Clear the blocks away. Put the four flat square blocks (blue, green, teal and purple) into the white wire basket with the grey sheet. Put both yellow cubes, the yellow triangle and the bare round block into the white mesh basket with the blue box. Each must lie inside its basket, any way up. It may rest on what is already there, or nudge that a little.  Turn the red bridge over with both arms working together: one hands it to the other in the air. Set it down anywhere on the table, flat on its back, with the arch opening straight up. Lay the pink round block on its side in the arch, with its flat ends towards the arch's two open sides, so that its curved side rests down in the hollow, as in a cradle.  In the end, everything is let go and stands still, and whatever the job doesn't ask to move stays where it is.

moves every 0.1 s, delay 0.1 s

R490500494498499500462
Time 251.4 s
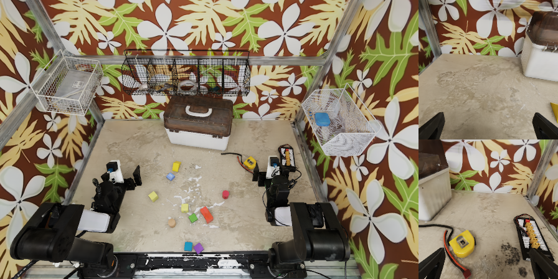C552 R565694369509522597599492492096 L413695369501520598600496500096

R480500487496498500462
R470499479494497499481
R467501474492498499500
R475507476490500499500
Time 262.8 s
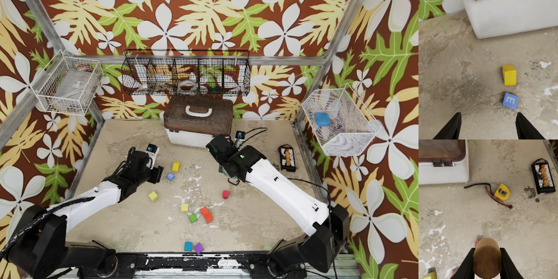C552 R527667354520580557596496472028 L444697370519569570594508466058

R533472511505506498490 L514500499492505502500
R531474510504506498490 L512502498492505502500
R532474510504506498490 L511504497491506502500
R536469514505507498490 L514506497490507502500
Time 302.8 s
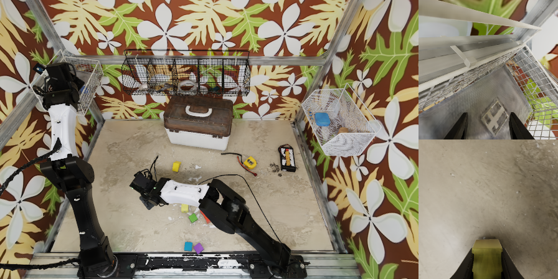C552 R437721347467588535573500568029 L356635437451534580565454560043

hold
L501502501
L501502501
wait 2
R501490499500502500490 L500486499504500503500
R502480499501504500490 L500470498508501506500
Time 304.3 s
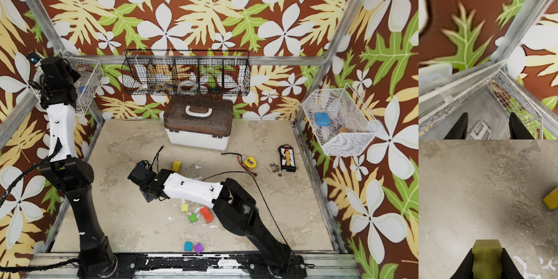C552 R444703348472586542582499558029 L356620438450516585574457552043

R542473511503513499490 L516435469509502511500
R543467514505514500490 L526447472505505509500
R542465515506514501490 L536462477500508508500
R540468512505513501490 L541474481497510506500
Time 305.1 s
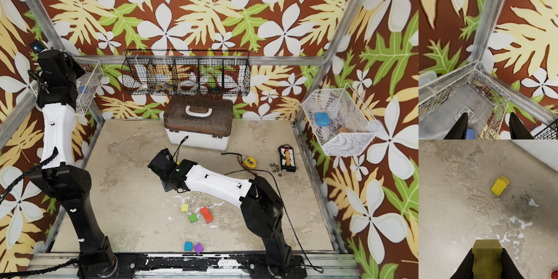C552 R467691354482585549592496539029 L373608430461514591586469542043

R544472512505514500490 L541490471493515507500
R542473511504513499490 L537492469493515507500
R545474510504513499490 L535490466494516507500
R545474510504514499490 L532489464496517508500
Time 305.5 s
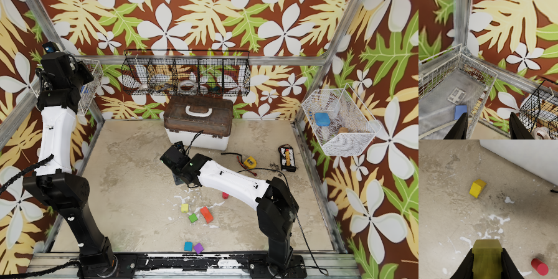C552 R479685357488584553596496528029 L384610424473522594592478532043

R544476509504513498490 L529493463496517508500
R544475509505514498490 L529494462496518508500
R545475509505514498490 L528492462496518508500
R544476508504513498490 L527494463496517508500
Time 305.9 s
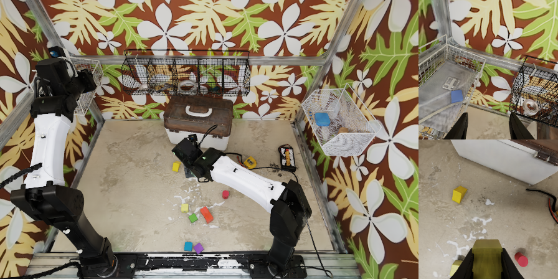C552 R491679360494582556598496517029 L391612415486528595598487518043

R546475508504513498490 L528498462496518508500
R546475508504514498490 L529502460495518508500
R544477507504513498490 L528503461495518508500
R544477507504513498490 L529505460496518508514
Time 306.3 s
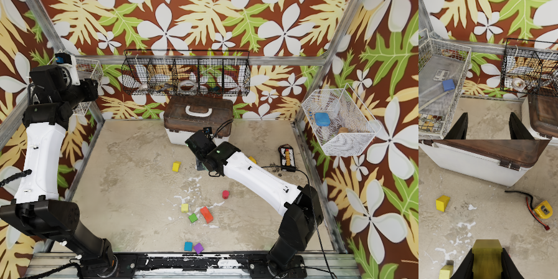C552 R503672363500581559600496505029 L398614405500534594600495502043

R544476507504513498490 L530509459496518508514
R544476507504513498490 L530512459495518507507
R543474507504513498490 L530512459495517507500
R541472507504513498490 L531514460496517507500
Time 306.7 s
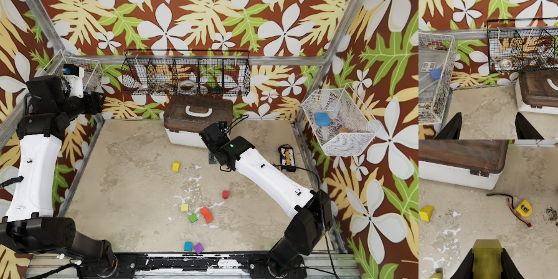C552 R516668366508580559600495494029 L405619394512540591599502487057

R540470507505512499490 L532518459495517507500
R530474505505510499490 L525512468497514505500
R531474504505509499490 L524512470497513505500
R532473505505510499490 L525516469496514505500
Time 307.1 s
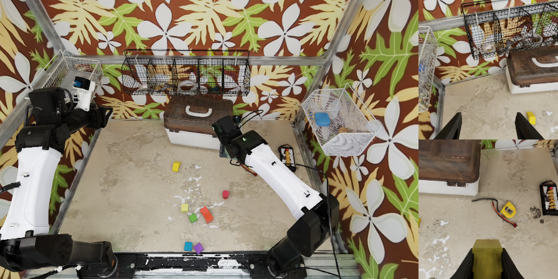C552 R526664368514579559598495483029 L412624385521546586596508472057

R538471507505511499490 L530523464495515506500
R531473505505509499490 L524516469496513504500
R531473504505508498490 L524516468497513504500
R532473504504508498490 L524517468496513505500
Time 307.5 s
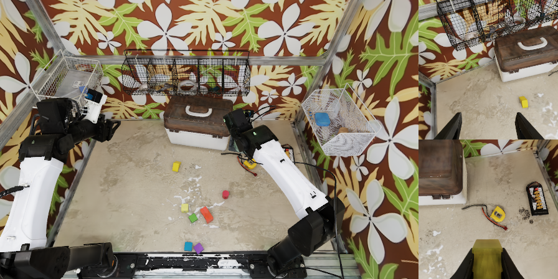C552 R536659371519578559596496474029 L419631377529551581591512460057

R537471505504510498490 L528524464495515505500
R530475504504508498490 L523518469496512504500
R529477503504508498490 L521518469496512504500
R531479504503508497490 L523520468495513505500
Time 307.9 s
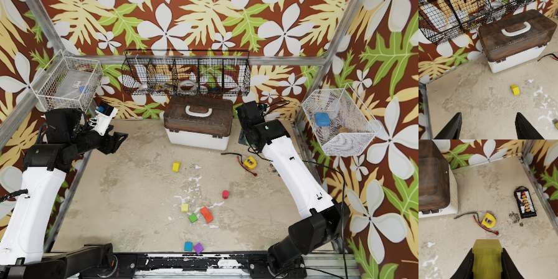C552 R545654373524577559594497465029 L425637368535557574585515449057

R537475506503510497490 L526525464494515506500
R529478505503508498490 L520520470495512504500
R528482506502507497490 L518520469495511504500
R529486507500508497490 L519521468494512505500
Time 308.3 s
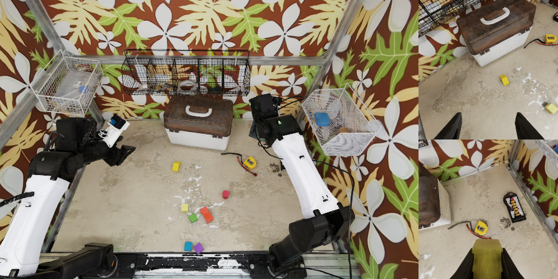C552 R555647374530574560590499457029 L432644360541562567576517437057

R535484509500509497490 L524526464493514506500
R527486507500507498490 L516520471494510505500
R526487505500507498490 L514522471494509506500
R527486506500507498490 L515524470494509506500
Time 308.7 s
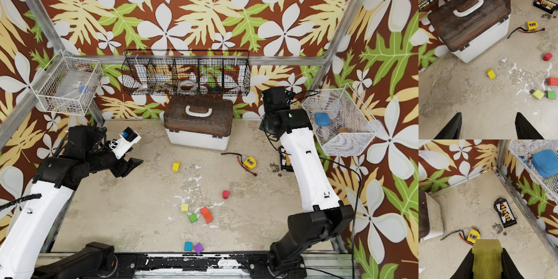C552 R565643377536573558586498449029 L439650352547568557565517426057

R533484509501509499490 L519529465493512507500
R525488507500506499490 L512522472495508506500
R524490505500507499490 L510521473495507506500
R525491505499508499490 L512523472495508507500
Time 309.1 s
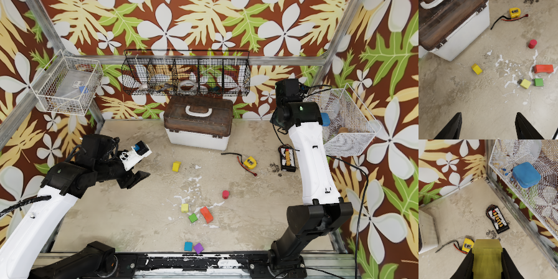C552 R574638379541572556581499442029 L445657344549573547554517418057

R532489507500510499490 L516528466493511508500
R526492505500508499490 L510522474494507506500
R524496503499509498490 L509522475494507507500
R524498502500511498490 L511523473494508507500
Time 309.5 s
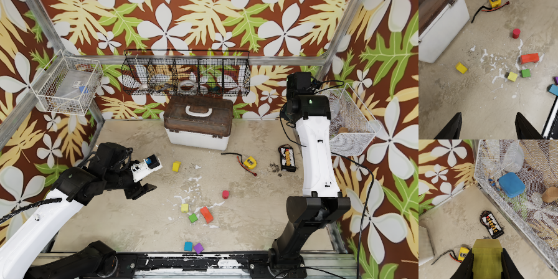C552 R583635380546571553576500435029 L452664336550578537542516411057

R530497504501513498490 L515529467493510508500
R527498501500513498490 L509524473494507507500
R524499500501514497490 L508524475494505507500
R521501498501514497490 L510525475494506507500
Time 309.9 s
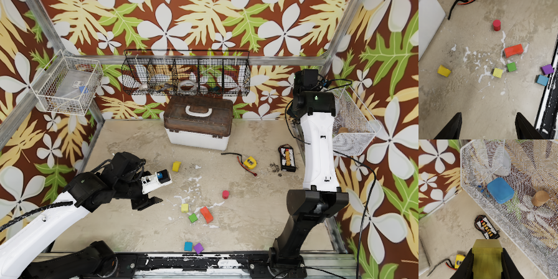C552 R590635382551571549570500428029 L458670327549583528528515405057

R524503497501516496490 L514530470492508508500
R522503498501515496490 L511525477493505507500
R522504499501515496490 L511524479494504506500
R522504498501516496490 L513525477495505506500
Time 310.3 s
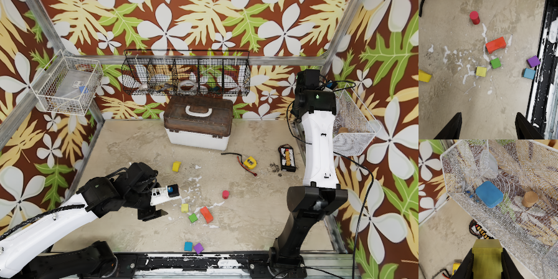C552 R595636381557570544562499421029 L463677319545588517516511402057

R525504497502518496490 L517529472494508507500
R522502497502515496490 L512524479494505506500
R521502497502515496490 L511524481495504506500
R522502496502516495490 L513526479495505506500
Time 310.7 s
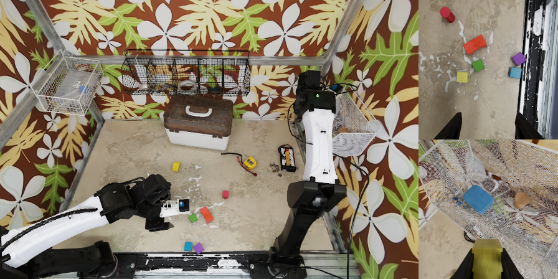C552 R601638381562569537552499414029 L468684311541591508504507400057

R524504497501518495490 L516531473495507507500
R520504496501515495490 L511526479495505506500
R520504496501515495490 L508528484496502504500
R521503494501516495490 L507531487497501503500
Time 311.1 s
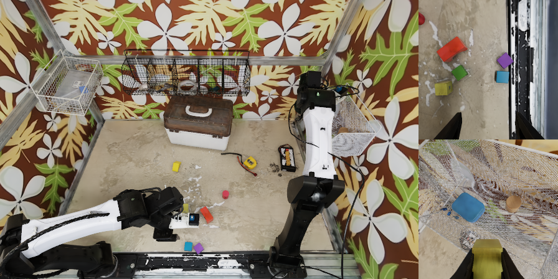C552 R606640381568567530541499409029 L474693303536593500493503400057

R522504494500517495490 L507536485496502504500
R521505495500515495490 L506533486497502504500
R516504494499513496490 L504526491
R513501493499510496490 L502522495
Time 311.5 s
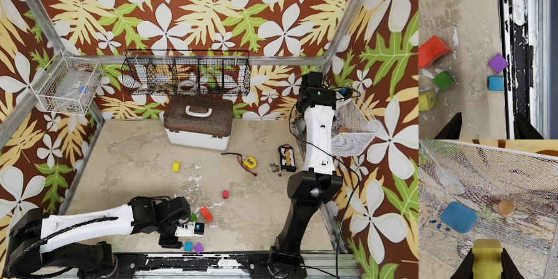C552 R611642381572566523530500405029 L476703299532595496489500401057

R511499494499509496490 L499520497
R510500494499508496490 L498518497498498501500
R509500495499507496490 L497515497
R509500495499507496490 L497513497
